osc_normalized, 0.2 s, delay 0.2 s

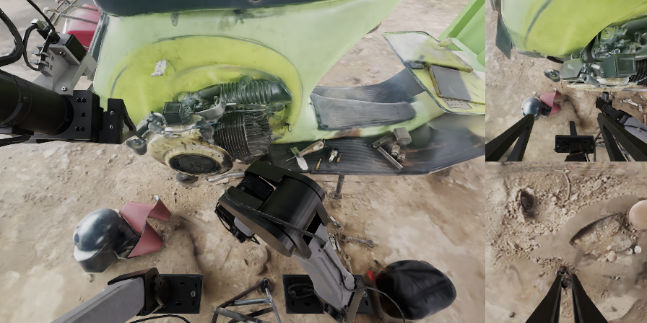R 219 -8 30, 34 -3 -94, 1 -100 4, 16. L 272 256 505, 48 1 -88, 0 -100 -1, 92. Camera 61 7 747, 51 -1 -86, 0 -100 1

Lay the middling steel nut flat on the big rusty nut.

[0.000, 0.000, 0.000, 0.000, 0.000, 0.000, 0.77, 0.000, 0.000, 0.000, 0.000, 0.000, 0.000, -1.00]
